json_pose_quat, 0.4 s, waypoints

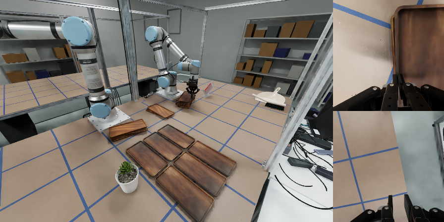R -126 -871 346, 0 0 -100, -98 19 0, 22. L 314 321 80, 0 -1 -100, -93 -37 1, 6. Camera 958 -691 592, -61 62 -50, 72 70 0
{"right": {"position": [-0.126, -0.871, 0.346], "rotation": [0.000, 0.635, -0.772, 0.002], "gripper": 0.022}, "left": {"position": [0.314, 0.321, 0.080], "rotation": [0.004, 0.829, -0.560, 0.000], "gripper": 0.006}}

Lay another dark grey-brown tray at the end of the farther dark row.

{"right": {"rotation": [0.000, 0.634, -0.773, 0.001]}, "left": {"position": [0.440, 0.313, 0.140], "rotation": [0.001, 0.891, -0.453, -0.005], "gripper": 0.000}}
